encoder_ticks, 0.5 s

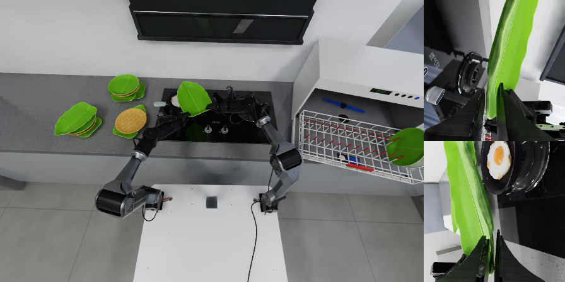R joints 24 98 -93 51 49 25, 379 18 196, 35 80 -49, -15 -47 -87, 5. L joints -14 65 -49 -75 25 -18, 327 124 192, 75 -58 -31, 31 -11 94, 12. Camera -177 6 865, 48 0 -88, 1 -100 1
2325,3164,995,2629,2608,2337,5,1889,2788,1491,1189,2332,1848,12

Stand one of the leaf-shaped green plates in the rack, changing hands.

2325,3162,997,2632,2604,2329,0,1890,2784,1482,1208,2330,1827,36
